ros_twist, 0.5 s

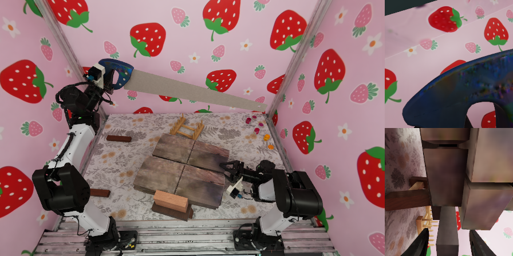R 261 -165 150, 30 95 0, 0 0 100, 53. L 500 293 520, 81 -41 42, -17 -85 -50, 27. Camera -122 -29 871, 66 0 -75, 0 -100 0

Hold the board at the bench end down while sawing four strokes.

right_twist: {linear: {x: 0.000, y: -0.001, z: 0.001}, angular: {x: -0.01, y: 0.00, z: 0.01}}
right_gripper: {position: 0.000}
left_twist: {linear: {x: 0.000, y: 0.000, z: 0.000}, angular: {x: 0.00, y: 0.00, z: 0.00}}
left_gripper: {position: 0.000}
